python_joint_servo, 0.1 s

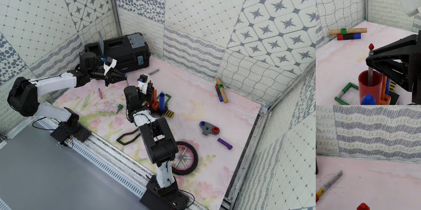R joints 57 104 60 30 49 11, 367 34 206, 97 14 -18, 14 -99 -1, 8. L joints -3 66 37 11 55 16, 312 153 243, 49 -85 -17, -87 -50 0, 7. Camera -131 -339 964, 46 30 -84, 54 -84 0
right.servo_j([1.000, 1.809, 1.050, 0.516, 0.847, 0.191])
right.gripper.move(0.008)
left.servo_j([-0.053, 1.151, 0.643, 0.196, 0.968, 0.286])
left.gripper.move(0.007)

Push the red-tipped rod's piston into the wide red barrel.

right.servo_j([0.999, 1.835, 1.041, 0.480, 0.843, 0.177])
right.gripper.move(0.000)
left.gripper.move(0.000)
